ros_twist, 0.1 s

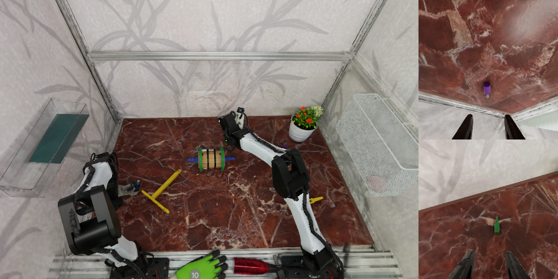R 578 -90 104, 79 -28 -55, -33 -94 0, 35. L 203 442 64, -20 25 -95, -81 -58 1, 35. Camera -124 66 885, 63 -1 -78, -1 -100 1

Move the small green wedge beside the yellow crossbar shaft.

right_twist: {linear: {x: 0.018, y: 0.005, z: -0.096}, angular: {x: 0.03, y: 0.03, z: -0.02}}
right_gripper: {position: 0.034}
left_twist: {linear: {x: 0.000, y: 0.000, z: 0.000}, angular: {x: 0.00, y: 0.00, z: 0.00}}
left_gripper: {position: 0.035}
